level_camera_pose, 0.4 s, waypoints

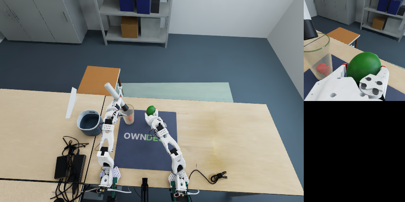R 1 820 460, -42 42 81, 88 -6 48, 58. L -176 737 496, 7 19 98, -88 47 -3, 30. Camera 971, 2 83 55, 100 -3 0
R500705365458542581588494548058 L456684374507519598412547497030

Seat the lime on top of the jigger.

R500704365458541581588494548018 L463679371514512598403523511000
